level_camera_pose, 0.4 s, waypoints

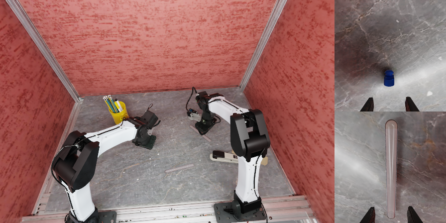R 184 764 462, 1 100 -1, 71 0 70, 38. L -117 769 389, 5 98 19, 95 2 -32, 38. Camera 816, -1 79 62, 100 2 0
R546691366501600499571500570038 L471692347505598519595502468038

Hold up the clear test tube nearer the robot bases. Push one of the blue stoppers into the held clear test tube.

R546700365501600500572500570038 L471700349506598521595501468038
